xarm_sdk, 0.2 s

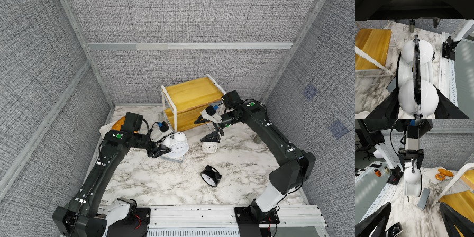R 273 -25 326, -19 91 -37, 98 20 -2, 92. L 227 117 282, 19 -79 -58, -95 -31 11, 55. Camera -120 72 880, 64 0 -77, -1 -100 0
right.set_servo_cartesian([273.3, -25.2, 325.6, -177.0, -68.4, 98.6])
right.set_gripper_position(850)
left.set_servo_cartesian([227.1, 117.4, 282.4, 169.6, -53.5, -63.7])
left.set_gripper_position(508)

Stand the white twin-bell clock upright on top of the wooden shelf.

right.set_servo_cartesian([262.9, -23.5, 331.4, -168.5, -69.9, 92.1])
left.set_servo_cartesian([227.1, 106.1, 306.2, 173.3, -59.8, -70.9])
left.set_gripper_position(133)
